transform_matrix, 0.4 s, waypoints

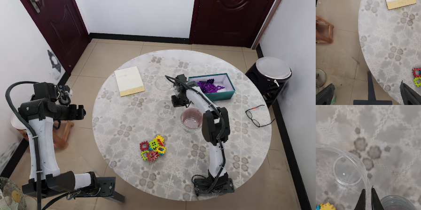R 447 -146 108, 22 19 -96, 22 -97 -14, 7. L 271 356 319, 47 -1 -88, 3 -100 3, 92. Camera -136 -34 980, 56 0 -83, -2 -100 -2
right matrix: 0.950 0.218 0.222 0.447 0.178 -0.966 0.187 -0.146 0.256 -0.139 -0.957 0.108; gripper: 0.007
left matrix: 0.880 0.025 0.473 0.271 0.036 -0.999 -0.013 0.356 0.473 0.029 -0.881 0.319; gripper: 0.092

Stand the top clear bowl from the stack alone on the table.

right matrix: 0.956 0.207 0.208 0.446 0.171 -0.969 0.180 -0.145 0.238 -0.137 -0.961 0.088; gripper: 0.000
left matrix: 0.880 0.025 0.474 0.271 0.036 -0.999 -0.013 0.356 0.473 0.029 -0.880 0.319
